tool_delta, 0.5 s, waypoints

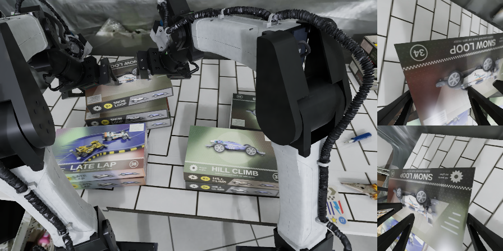R -96 408 523, -53 76 37, 83 36 43, 94. L -243 418 487, 29 85 44, 94 -35 4, 94. Camera 558, -1 77 64, 100 1 0

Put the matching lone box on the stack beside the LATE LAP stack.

R495453501511505496500 L496518483485510508500
